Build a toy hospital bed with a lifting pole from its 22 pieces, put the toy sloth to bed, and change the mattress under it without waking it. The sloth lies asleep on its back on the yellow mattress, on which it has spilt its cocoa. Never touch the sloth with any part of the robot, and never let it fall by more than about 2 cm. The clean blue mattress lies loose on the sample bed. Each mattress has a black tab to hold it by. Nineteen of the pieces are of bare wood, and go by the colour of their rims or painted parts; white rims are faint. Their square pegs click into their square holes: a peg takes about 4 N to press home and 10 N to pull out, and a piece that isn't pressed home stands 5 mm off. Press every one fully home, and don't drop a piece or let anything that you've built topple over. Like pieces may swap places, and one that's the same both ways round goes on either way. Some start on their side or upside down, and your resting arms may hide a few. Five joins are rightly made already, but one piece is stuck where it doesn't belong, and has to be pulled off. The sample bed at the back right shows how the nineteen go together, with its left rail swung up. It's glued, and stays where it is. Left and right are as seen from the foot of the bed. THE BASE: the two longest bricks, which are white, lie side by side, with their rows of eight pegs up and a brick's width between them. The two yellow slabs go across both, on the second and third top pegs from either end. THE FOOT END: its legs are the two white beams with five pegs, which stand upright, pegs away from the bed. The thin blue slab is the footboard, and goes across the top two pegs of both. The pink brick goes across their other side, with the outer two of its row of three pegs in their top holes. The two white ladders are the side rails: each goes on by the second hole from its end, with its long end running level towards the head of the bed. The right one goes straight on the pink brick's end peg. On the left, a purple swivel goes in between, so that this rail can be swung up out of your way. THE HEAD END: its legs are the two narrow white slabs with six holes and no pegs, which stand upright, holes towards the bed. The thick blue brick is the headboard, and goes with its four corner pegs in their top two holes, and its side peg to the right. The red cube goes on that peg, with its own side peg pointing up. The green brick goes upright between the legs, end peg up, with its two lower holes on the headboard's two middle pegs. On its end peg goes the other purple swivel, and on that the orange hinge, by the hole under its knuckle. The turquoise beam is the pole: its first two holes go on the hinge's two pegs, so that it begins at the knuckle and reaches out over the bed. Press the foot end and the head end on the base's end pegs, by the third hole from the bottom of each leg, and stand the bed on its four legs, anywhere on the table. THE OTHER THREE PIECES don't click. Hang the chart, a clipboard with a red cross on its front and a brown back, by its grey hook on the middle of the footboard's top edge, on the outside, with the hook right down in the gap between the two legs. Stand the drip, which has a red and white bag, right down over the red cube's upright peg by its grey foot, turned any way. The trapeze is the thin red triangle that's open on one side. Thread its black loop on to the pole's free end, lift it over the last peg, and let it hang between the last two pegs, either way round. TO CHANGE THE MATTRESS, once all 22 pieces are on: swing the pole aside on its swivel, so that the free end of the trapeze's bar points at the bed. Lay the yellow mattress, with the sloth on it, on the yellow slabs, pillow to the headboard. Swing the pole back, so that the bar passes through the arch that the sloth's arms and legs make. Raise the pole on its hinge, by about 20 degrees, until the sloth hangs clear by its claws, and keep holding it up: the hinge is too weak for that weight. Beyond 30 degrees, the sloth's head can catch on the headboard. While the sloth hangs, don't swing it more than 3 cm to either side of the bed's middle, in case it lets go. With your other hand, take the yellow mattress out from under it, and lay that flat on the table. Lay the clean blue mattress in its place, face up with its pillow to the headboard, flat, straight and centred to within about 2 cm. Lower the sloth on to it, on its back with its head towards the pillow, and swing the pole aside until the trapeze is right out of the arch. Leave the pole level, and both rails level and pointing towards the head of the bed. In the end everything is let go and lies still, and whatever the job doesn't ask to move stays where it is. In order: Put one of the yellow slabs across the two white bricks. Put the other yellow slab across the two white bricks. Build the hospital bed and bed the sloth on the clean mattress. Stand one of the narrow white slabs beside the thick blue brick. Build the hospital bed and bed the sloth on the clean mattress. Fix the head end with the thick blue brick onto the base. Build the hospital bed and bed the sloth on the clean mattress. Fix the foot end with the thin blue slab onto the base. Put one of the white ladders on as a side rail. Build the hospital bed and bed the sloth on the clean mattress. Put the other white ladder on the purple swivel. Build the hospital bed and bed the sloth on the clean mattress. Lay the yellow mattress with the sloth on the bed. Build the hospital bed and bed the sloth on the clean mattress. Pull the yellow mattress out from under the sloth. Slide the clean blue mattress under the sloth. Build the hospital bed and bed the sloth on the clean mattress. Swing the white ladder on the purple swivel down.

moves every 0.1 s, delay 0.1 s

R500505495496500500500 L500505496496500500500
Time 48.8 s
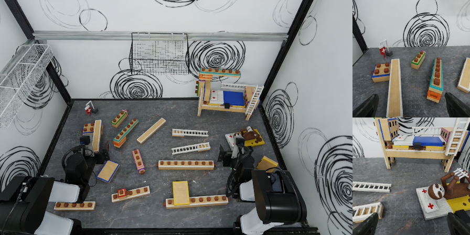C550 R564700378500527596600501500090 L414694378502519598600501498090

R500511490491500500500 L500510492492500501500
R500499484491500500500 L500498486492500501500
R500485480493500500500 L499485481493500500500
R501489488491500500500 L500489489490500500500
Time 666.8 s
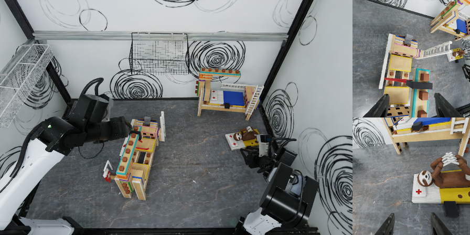C550 R583703375465543583593523527045 L456646359530575559594466495061

R548518510506507474500 L517499486510504531500
R531515514505504482500 L511511486508503522500
R518513517504501489500 L505520486506502514500
R509507515503499493500 L497526489503500509500
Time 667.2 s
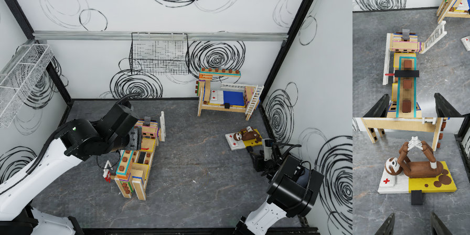C550 R596712375481547586598505519045 L464648353515577562599493485061

R504500513503498495500 L494523490502499505500
R503495510504498495500 L498507495504499500500
R503495509503498496500 L500498499504499498500
R503496508503499496500 L501493501504499498500
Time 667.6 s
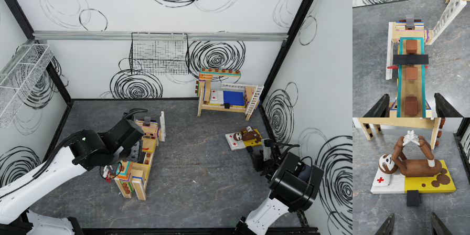C550 R597714377482547586598503519045 L462656350510578561599500484061

R502497507502499497500 L501495501503499499500
R502497507502498497500 L500496500
R501498506502498497500 L500496500
R501498506502498497500 L500496500
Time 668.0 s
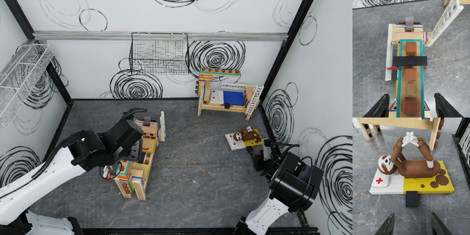C550 R597714377482547586598502519045 L462656350511578562599499484061

R501497506502498497500 L500496500
R501498506502498497500 L500496500
R501498506502498497500 L500496500
R501498506502498497500 L500496500
R501498506502498497500 L500497499
R501498506502498497500 L500497500
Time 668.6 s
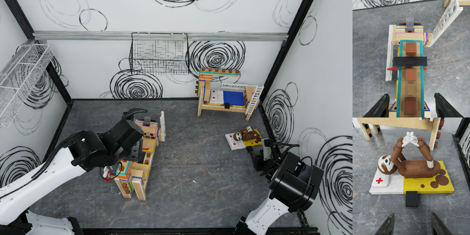C550 R597714377482547586598502519045 L462656350510577563599500484061

R501498506502499498500 L500498500
R501499505
R501499502
hold
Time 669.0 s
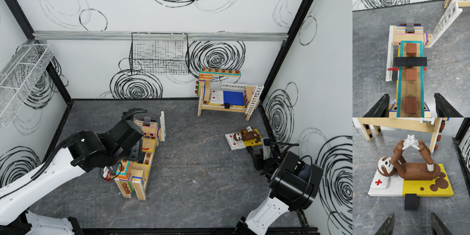C550 R597713378482546587598499520045 L462655350510577564599500485061

hold
hold
R500503507501500499500 L497500500500498500477
R500507512 L494500501501496500477
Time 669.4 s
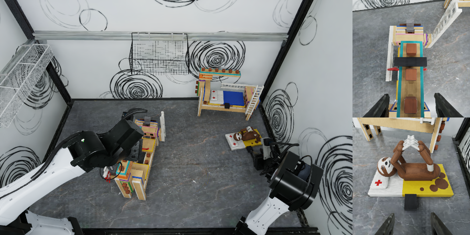C550 R597713379482546587598499520045 L462655350510576564599500485057

R498510514 L492501501500493500487
R498509512 L490502501500492500500
R499509512 L487503500499490501500
R499511513 L485503499499489502500
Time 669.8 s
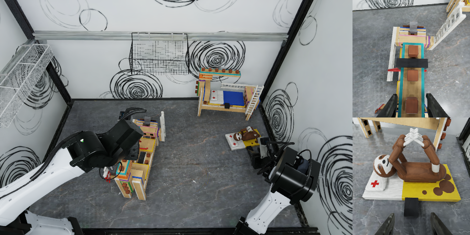C550 R596717382482546587598498522045 L461655351508575565600498490039

R499512512 L482503499498488502500
R498511510 L481503498498487502500
R500506507501501502500 L481503498498487502500
R500504506 L481502497499486502500
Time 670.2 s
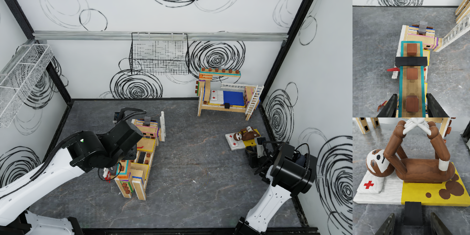C550 R595722385481546587597498522045 L457655350501576565600498501039

R501502504 L481501497499486502500
R499501502 L481501497499486502500
L485500498498489502500
L486501497498489502506
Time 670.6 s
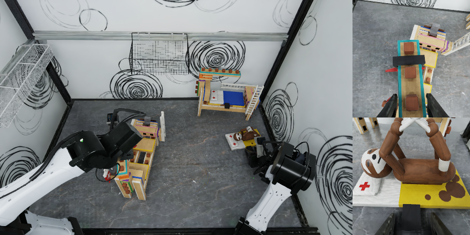C550 R595722386482545587598497522045 L453655349494576565599497513039

L487501497498490503506
L489503498498492504500
L489504498498492504500
L489504498498492504500
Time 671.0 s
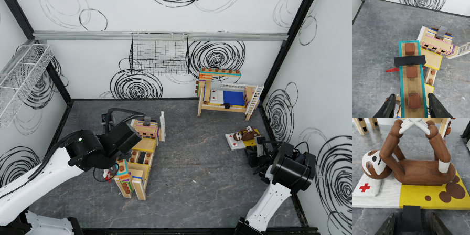C550 R595722387482545587598498522045 L450654349489575565598496521044

L489504497497492504500
L490503497497492504500
L491503497497493504500
L492503498498494504500
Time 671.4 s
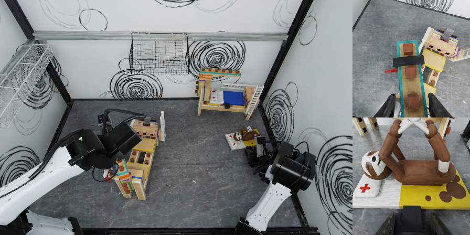C550 R595722387482545587598499521045 L448654348485576564596495528044

L493503498498496504500
L495503499498497505500
L496503500498498505500
L497503500498499505500
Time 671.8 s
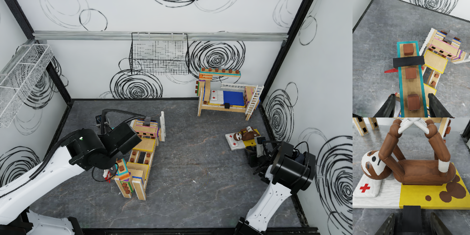C550 R595722387482545587598499521045 L447654348483576563595494532044

L497503500498499505500
L497503500498500504500
L497503500498500504500
L497503500498500505500
L497503499497500505500
L497503499497500505500
L497503499497500505500
L498503500498500505500
L498503500498500505500
L498503500498500505500
L498503500497500505500
L498503500497500504500
L498503499498500504500
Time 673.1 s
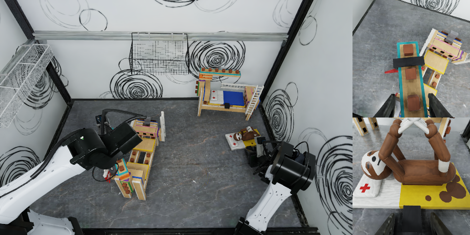C550 R595722387482545587598499521045 L447654348482576563594495532044

L497502499498500503500
L497502499498500503500
L498502499498500503500
L498502499498500503500
L498502499499500503500
L498502500
L498502500
L498502500
R500501499499500500460 L498502499498500503500
R500501499499500500460 L498502499498500503500
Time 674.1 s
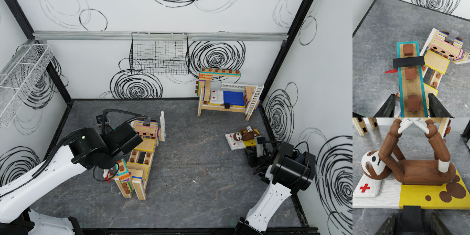C550 R595722387481545587598499521035 L447655348481576563595496532044

R500501500499500500476 L498502499
R500501499499500500477 L498502500
R500501499499500500477 L498502500
L498502500
L499502500
L499502500
L499502500
L498501500
L498501500
L499501500
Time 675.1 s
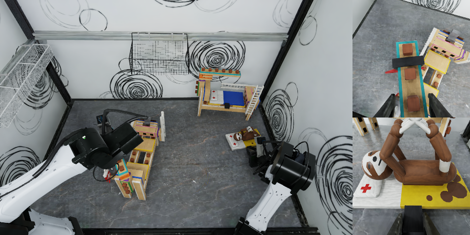C550 R595722387481545587598499521024 L447655348481576562595497533044

hold
hold
R499499498498500501490
R499497497497500501490
R498492496496500502490
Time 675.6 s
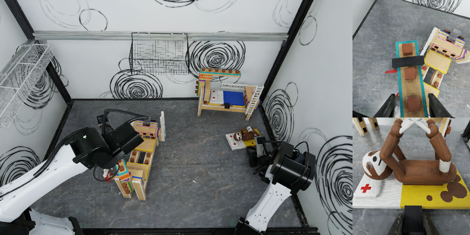C550 R595722386481546587598499521024 L447655348480576562595498533044

R498487496497500502490
R497480497498500503490
R496473499499499503490
R489468497501494502490
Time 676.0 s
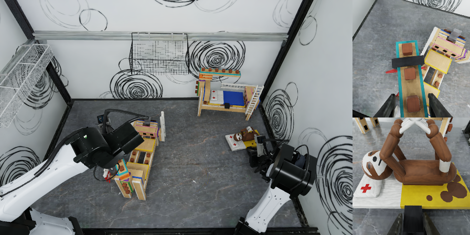C550 R594720384481550584598501521024 L447655348480576562595499533044

R482463497504490501490
R472462494507484500490
R462462492509479500490
R467468495509481500490
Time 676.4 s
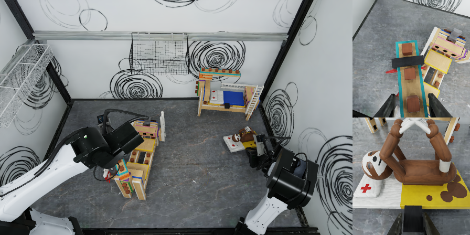C550 R590715381476554581596504526024 L447655348480576562595499533044

R463473491508479501490
R460475487508478502490
R463475488508480503490
R459472487509479503490
